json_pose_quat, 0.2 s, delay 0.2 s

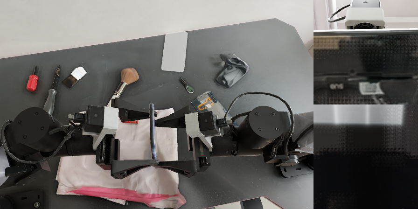R 52 8 202, 13 99 2, 99 -13 -1, 76. L 57 22 233, -13 -99 5, -99 13 1, 87. Camera -80 32 667, 42 -7 -91, -16 -99 0
{"right": {"position": [0.052, 0.008, 0.202], "rotation": [0.474, -0.526, -0.460, -0.536], "gripper": 0.076}, "left": {"position": [0.057, 0.022, 0.233], "rotation": [0.548, 0.457, -0.515, 0.475], "gripper": 0.087}}

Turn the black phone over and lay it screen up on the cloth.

{"right": {"position": [0.053, 0.005, 0.196], "rotation": [0.466, -0.533, -0.467, -0.530], "gripper": 0.062}, "left": {"position": [0.061, 0.035, 0.231], "rotation": [0.541, 0.466, -0.511, 0.479], "gripper": 0.092}}
